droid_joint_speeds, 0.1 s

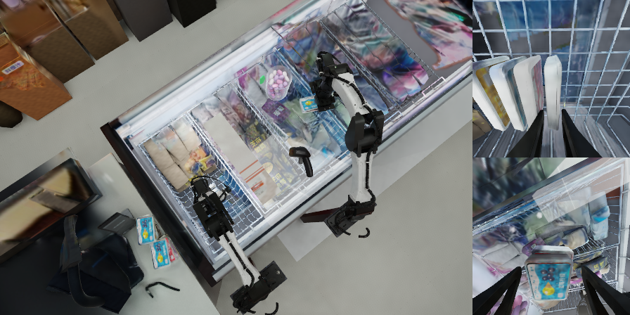R joints -24 140 121 -70 0 88, 434 -423 441, 0 0 -100, -93 37 0, 87. L joints -5 165 88 -13 -1 85, 385 196 141, -1 1 -100, -100 0 1, 26. Camera 229 166 1620, 18 -14 -97, -60 -80 0

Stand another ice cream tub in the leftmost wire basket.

[-0.01, 0.01, 0.02, -0.01, 0.01, 0.00, 0.31, 0.07, 0.01, 0.00, 0.01, 0.00, 0.02, 0.68]
